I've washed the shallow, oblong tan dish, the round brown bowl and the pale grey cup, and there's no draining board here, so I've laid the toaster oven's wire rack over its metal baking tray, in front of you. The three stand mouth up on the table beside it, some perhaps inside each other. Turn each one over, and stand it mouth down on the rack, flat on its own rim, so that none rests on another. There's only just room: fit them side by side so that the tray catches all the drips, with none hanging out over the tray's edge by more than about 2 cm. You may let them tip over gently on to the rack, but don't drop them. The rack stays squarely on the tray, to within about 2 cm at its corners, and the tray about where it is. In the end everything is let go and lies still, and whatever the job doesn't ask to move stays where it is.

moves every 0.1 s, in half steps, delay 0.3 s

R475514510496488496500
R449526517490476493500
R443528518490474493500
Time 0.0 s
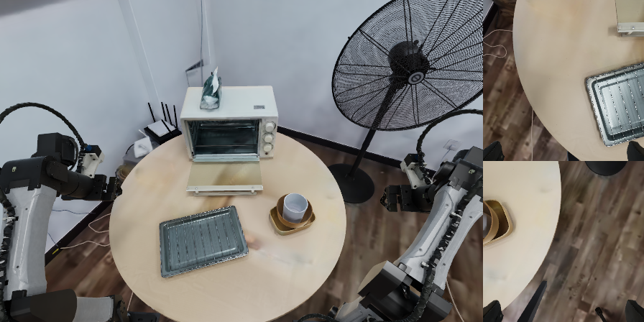C546 R605641343504588548600499494093 L395641354501588548600499499093

R439522516489472489500
R437520514491470487500
R445516512493474486500
R439520512491470487500
R439522514489470487500
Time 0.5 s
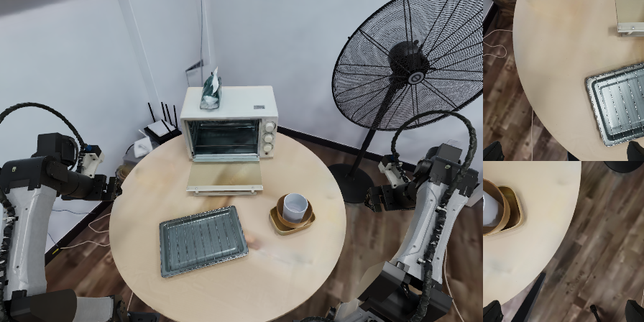C546 R597647346499590543600498506093 L395641354501588548600499499093

R447518511491474487500
R441520514489472489485
R439524516489470487485
R447522513489474489492
R441530518485470489489
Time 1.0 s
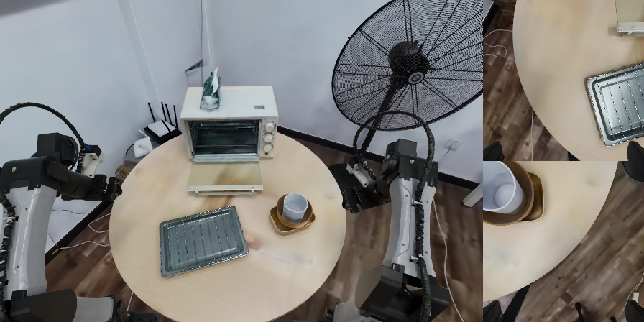C546 R582652351496594535595493529090 L395641354501588548600499499093

R441534520483470489489
R451532517485474489493
R443528518485472489488
R441526518487470489488
R449520515487474489494
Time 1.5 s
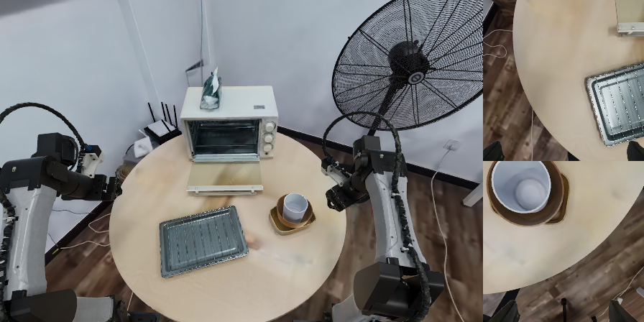C546 R568656355496596527587490549069 L395641354501588548600499499093

R441522518487470489488
R441522520487468487489
R449520513487472489494
R449526511485472489488
R458528509485474489488
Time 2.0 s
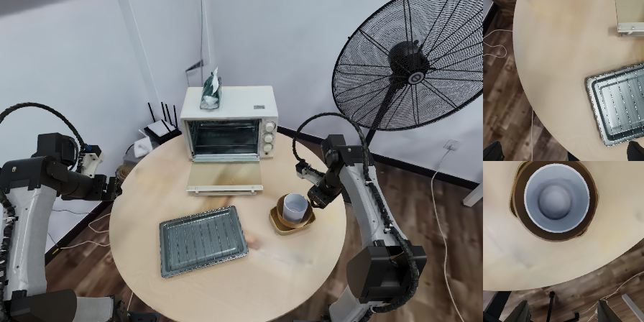C546 R556662360497598519575489565049 L395641354501588548600499499093

R460528509487474489493
R468522504490478493500
R480522499490482493500
R490518501492484495500
R490520501494484494500
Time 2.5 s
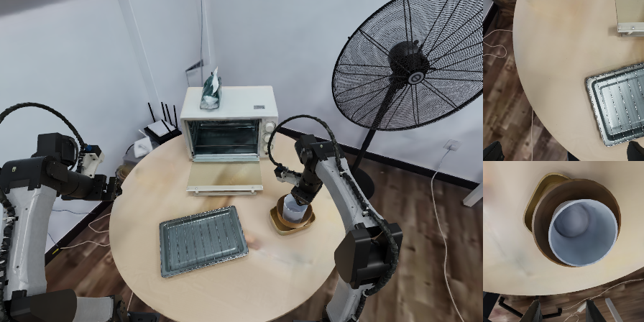C546 R545669364500599512562491578035 L395641354501588548600499499093

R490518503494486494500
R492520501494486494500
R492522499492488495500
R494524498492488495500
R494524496492488495500
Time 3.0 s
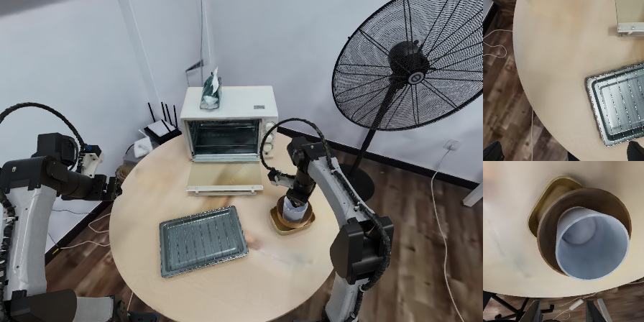C546 R543672365501600510556491583035 L395641354501588548600499499093

R496520494492490497500
R497516492492492497500
R499514490492494497500
R499512490492496497500
R499512490492496497500
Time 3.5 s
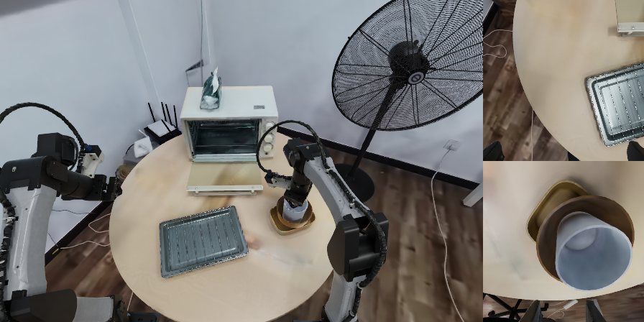C546 R541674366502600509551491586035 L395641354501588548600499499093

R499512490492496497500
R499510490494496496500
R501506490494498498500
R503502490
R503500492
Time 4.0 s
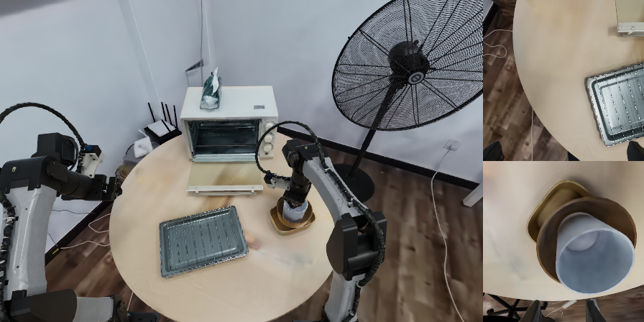C546 R541675366503600508550492586035 L395641354501588548600499499093

R502500496
hold
hold
hold
hold
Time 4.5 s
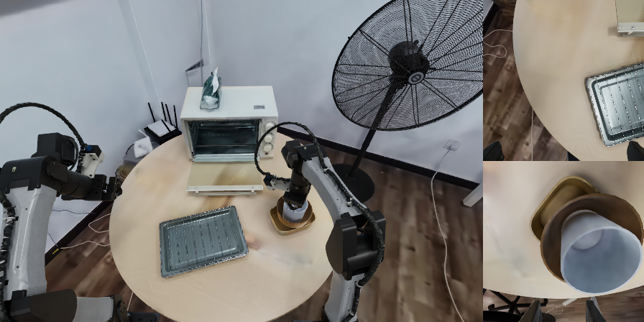C546 R541676365504600505549494587035 L395641354501588548600499499093

hold
R496528504
R492558507
R492574507
R493568514506500502500
R492550525512500503500
R492540527512500503500
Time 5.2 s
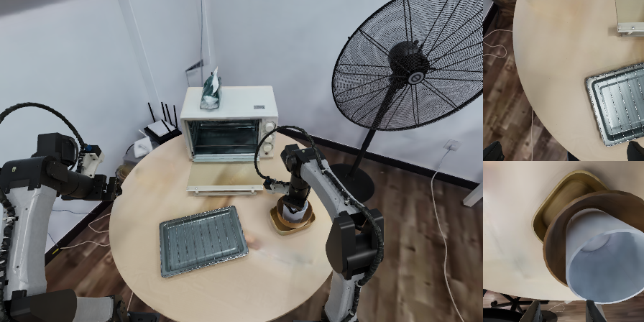C546 R541682363505600501549497587035 L395641354501588548600499499093

R494530524512500503500
R493526520510500503500
R495518516508500503466
R495510512506500502466
R495504510506500502486
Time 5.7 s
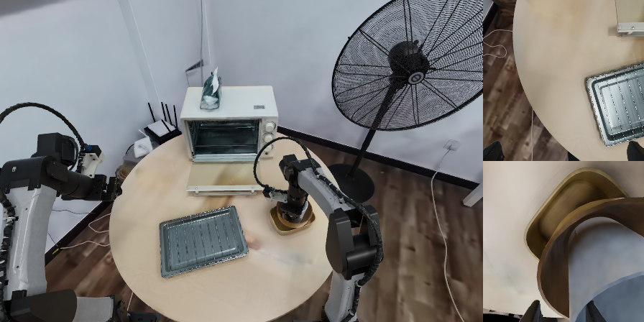C546 R541691364504600502549496587035 L395641354501588548600499499093

R497504508504502502494
R497504508504502502494
R497504508504502502494
R496474506 L518508505501498488500
R496444506 L539516510503494478500
R496414506508504507494 L553522513504492468500
R494390506517506513494 L565516514508492461500
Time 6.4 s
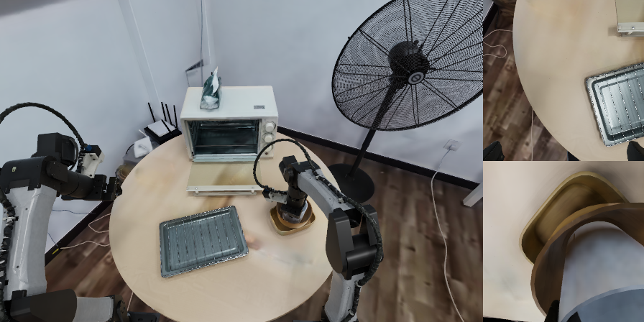C546 R541693365504600504548495588007 L395641354501588548600499499093

R498404502517506513494 L551500511510494469500
R496402498525510520494 L553496511512494467500
R496394498534514528494 L557500512510494463500
R488384503542516537494 L565508512507494457500
R480384503545516543494 L569508516507494455500
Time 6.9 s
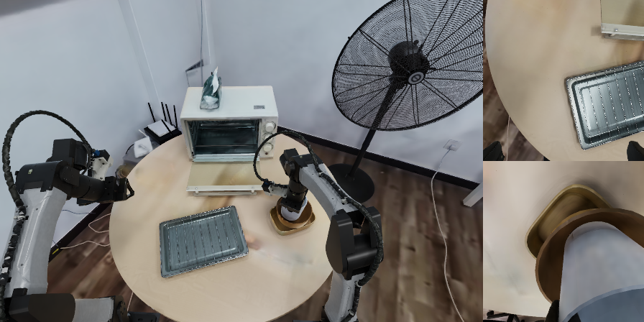C546 R539686366501600505549495587007 L402647356511588546599485503093

R469390510547514547494 L571506515507494455500
R461396517547512549494 L571504515507494453500
R449400517547508551494 L571502515507496453500
R441396520550506553494 L569502516505496454500
R429402523550504555494 L569502516505496454500
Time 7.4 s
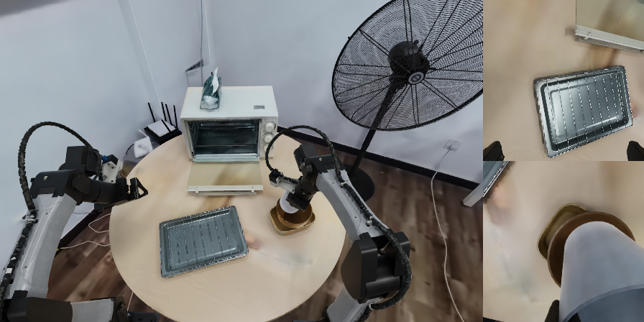C546 R538672363482596522558492581007 L413652358529583548592463509093

R421408523552502557494 L569502516505498454500
R415422526552500559494 L569500514503498454500
R409430524554496559494 L569498516503500452500
R412434528554494559494 L569496516503500452500
R416430533556492557494 L569494516503500452500
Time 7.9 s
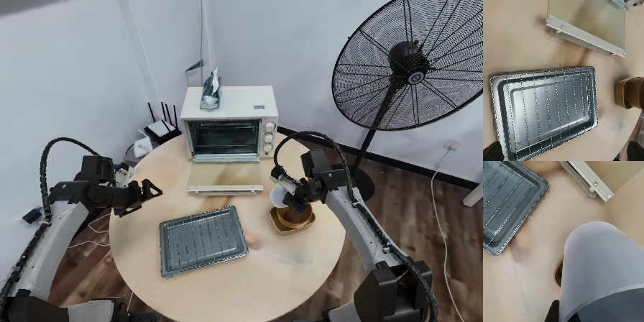C546 R531666362463585537565495576007 L423658360544576548582444514093

R420424537558490556494 L571490515501502454500
R424420537560488554494 L571486517501504454500
R426414535560486554494 L571486517501504454500
R430410533559484552494 L569494520497504454500
R430404533561484552494 L569498520493506454500
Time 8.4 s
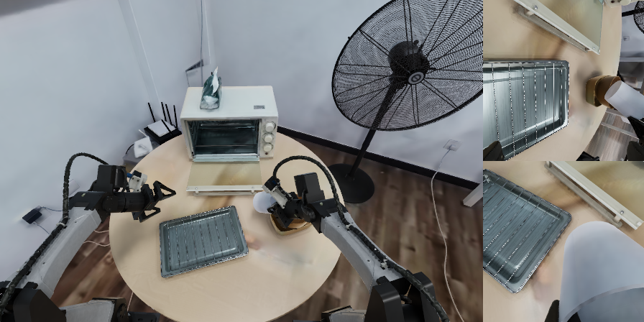C546 R517675359442568545566506575007 L435664362562564546563425519093

R432406530561482550494 L568494522493506454500
R434410528559480548494 L568490522495506456500
R436414526555480547494 L565486520495508456500
R437412522555480545494 L563484520495508458500
R437408518557478544494 L561484518495508460500
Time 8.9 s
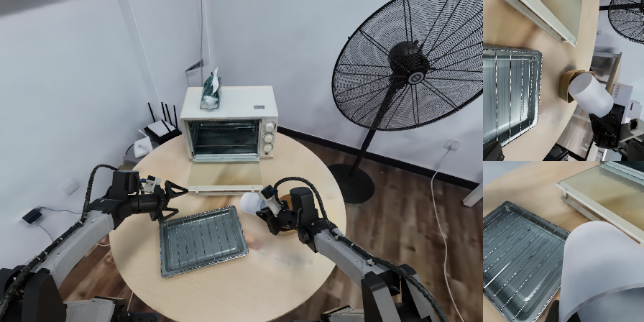C546 R509680360429550549562511578007 L445668365575551542545414524093

R439404516557478542494 L559482516496510464500
R443400514557480540494 L553480513496510466500
R451396511554482537494 L543480511498508472500
R458394509552484533494 L534482506498508476500
R464396508550486531494 L528482502501508482500
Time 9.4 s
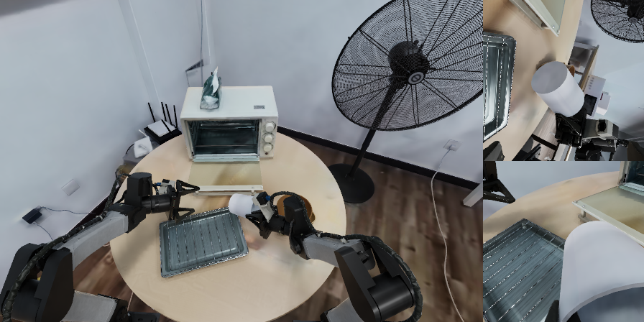C546 R499685361417531546552515584007 L457671369585536538525408531093

R468402506546486527494 L526484500501508484500
R470408504544486525494 L524488498499508486500
R470410502542488525494 L524492498499508486500
R470410504544488525494 L524494498497508486500
R476410504541490521494 L518494497499508490500
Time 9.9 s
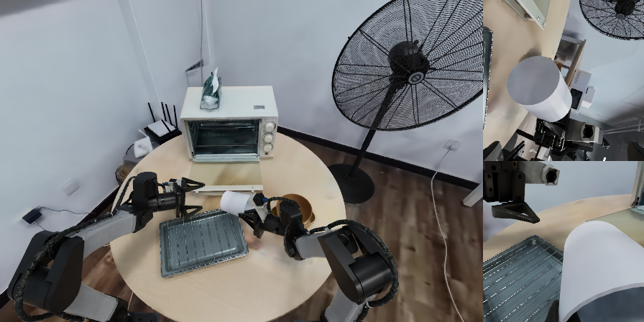C546 R493684362411519543545514588007 L462670371589527536515407533093

R484408505539492520494 L514492493501506492500
R488406507539496518494 L510490493502506494500
R491408509539496518494 L507492492502506496500
R491412509537496516494 L507494492502506496500
R491414509535496516494 L507494492504506498500
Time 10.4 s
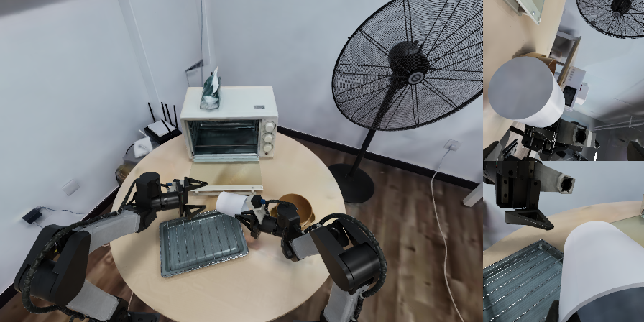C546 R490684361409514539541514590007 L464670372591524535511407535093

R491420509533498514494 L508496493502506498500
R493430508529498512494 L504498494
R496444504525500508494
R500460502516500507494
R502472500512500503494
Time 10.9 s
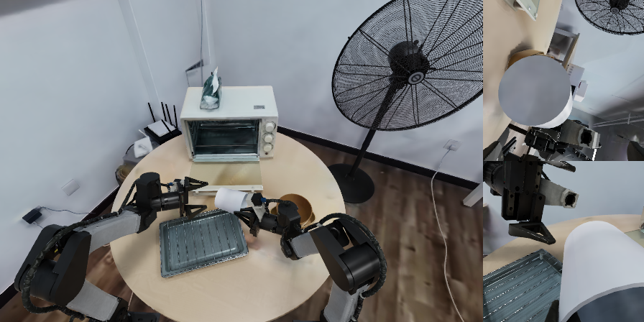C546 R489680361408508539539510591007 L465669371592522533510406534093

R502482500508500501494
R502492500
hold
R502504504
R502504502
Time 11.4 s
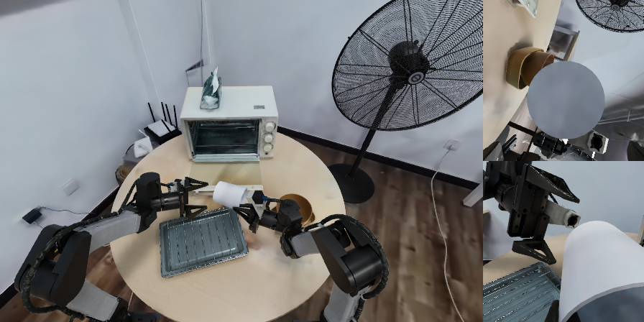C546 R488673362408501538538502592007 L465669371592522532510406534093

R502504502
R500504502
R500504502
R500504502
R500504502
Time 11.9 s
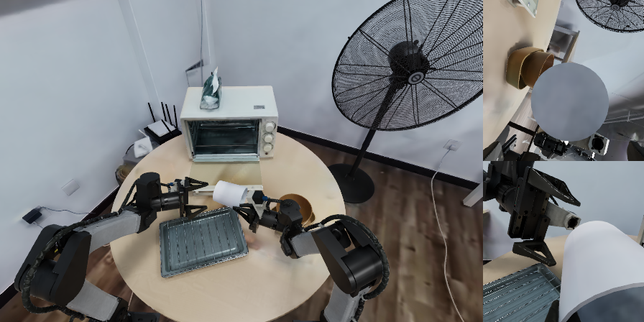C546 R488673362408500538538501592007 L465669371592522532510406534093

R500504502
R500504502
R500504502
hold
hold
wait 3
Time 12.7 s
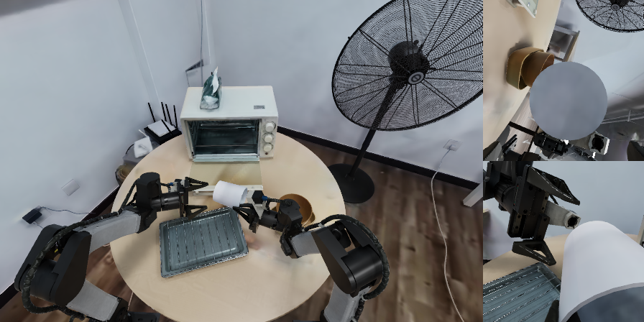C546 R488673362408501538538501592007 L465669371592522532510406534093

L513498509502502500500
L523496519506502500500
L542498525506502500500
L552490529510500497500
L542480525512498497500
L536480526510496495500
L533480522508496495500
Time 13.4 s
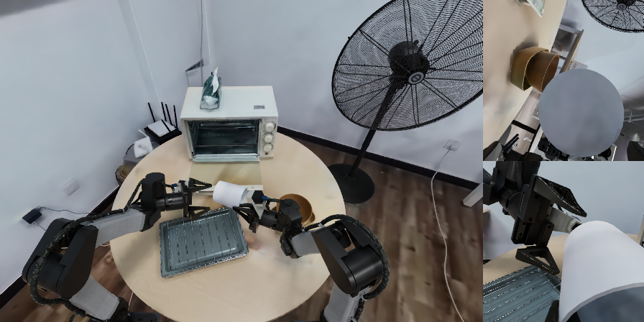C546 R488673362408501538538501592007 L469672372593524529512407536093

L535484522506496496500
L525484518504496496500
L521484517
L519486515
L523486515
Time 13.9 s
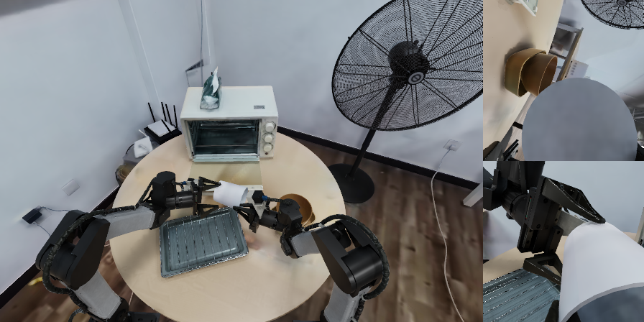C546 R488673362408501539539502592007 L475673374593523529513406533093

L521486515
L521486513504498498500
L519486513
L517486511502500498500
L515488509
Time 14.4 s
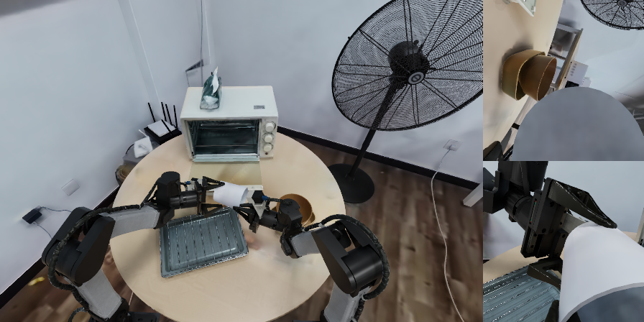C546 R488673362408502539539502592007 L478674375593523530512406533093

L511488509502500498472
L508488507502498498472
L506496504498500498485
L506498502498500500488
L506500502496500500488
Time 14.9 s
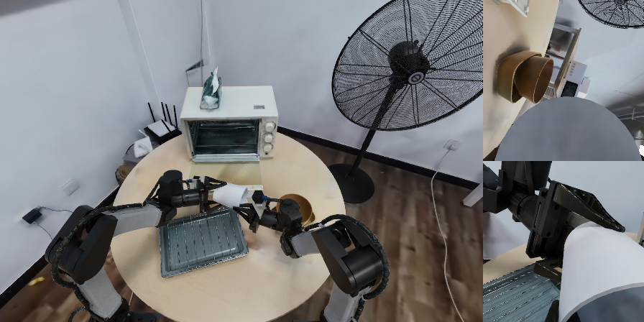C546 R488673362408501538538502592007 L480672376593521530512406531080

L506500502496500500488
L506498502
L504498500
hold
hold
hold
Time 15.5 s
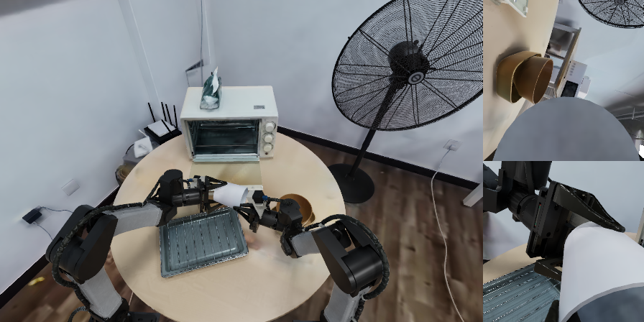C546 R489673362408501539539502592007 L481672377593522530512406531078

hold
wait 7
R500500498502500500520
R500498496502500502520
R500504496498500500516
R502518500488500499500 L494494506512500499490
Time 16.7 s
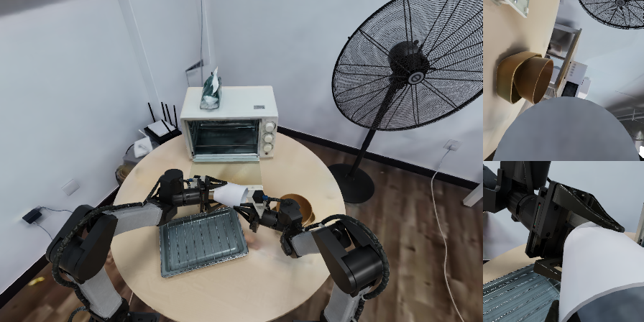C546 R489673363408501539539501592008 L481672377593522530512406533078

R502522500486500497500 L492496507514500501490
R502522500486502497500 L494496506514500501490
R529520488486502497500 L494496506512500499490
R559520476488500497500 L494498504508500499490
R568520472488500497500 L494498504
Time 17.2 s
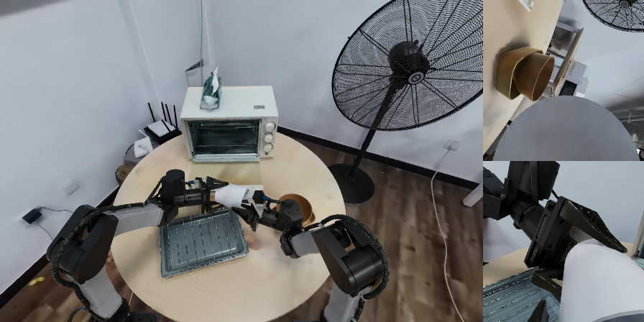C546 R488670362408497539539496592026 L482673376593523529511408536078

R575518475478508495500 L496496502
R569526476465514492500 L498488502
R567536482451520489500 L476490500511496509490
R568552494439526488500 L452494495520492523490
R564570502429528487500 L429494491524490537490
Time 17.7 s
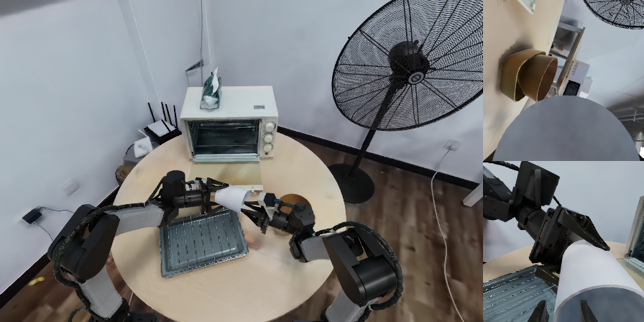C546 R497667359408496540540495591026 L482674376593524529513407534078

R567586506421530485500 L419488485529490542490
R569590510419534485500 L419480483531492546490
R571584511421536485500 L420490479529494548490
R573574513423536485500 L420498477523494553490
R575570511423538485500 L420500477521494553490
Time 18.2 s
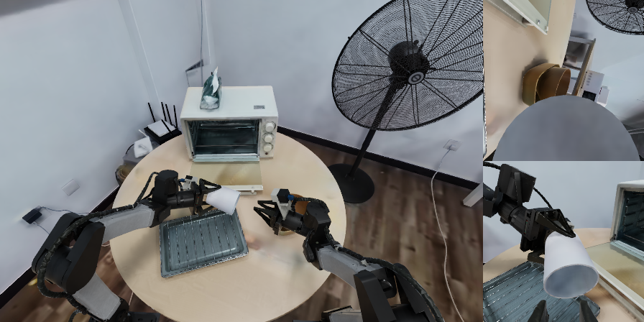C546 R507663357413504549549504587026 L474675375588533535525407526078

R578572505423538483500 L420494477520496555490
R578574499421538483500 L420484479522498555490
R580576495421538483500 L421474483522498555490
R582574493423536483500 L421466485524498555490
R581574489423536483500 L421464485524500555490
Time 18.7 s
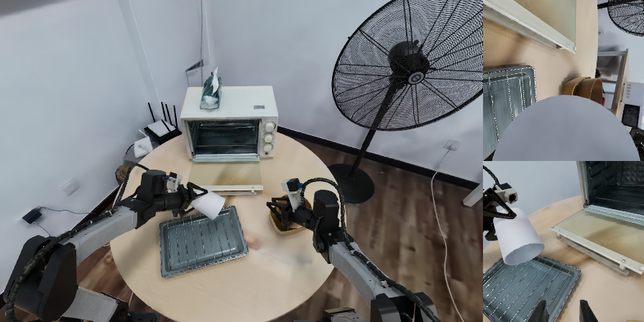C546 R519666362426528562568525569026 L458675372571553546555417511078

R581578487421536483500 L421468483522500555490
R579580481419534483505 L419474481520502555490
R581578477421534483505 L419478481518502555490
R580574473421534483500 L419488481518502557490
R580572469421534483500 L423494483518502557490
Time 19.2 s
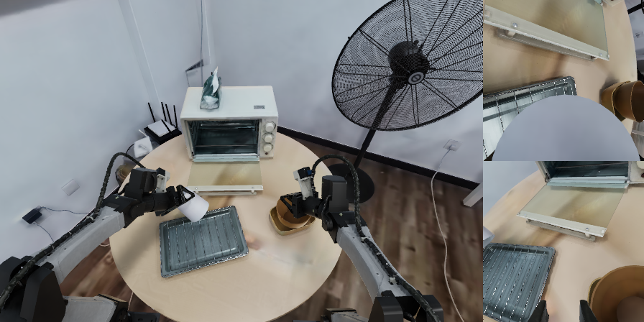C546 R532667367443552564582536545027 L445673370552567553579438501078

R580570467421532483500 L433508486518502557490
R580568465421532483500 L439526488516502557490
R578570459419532483500 L451550487512504559490
R577568455419530483500 L463556490512504559490
R575570451419530483500 L478550497513504545490
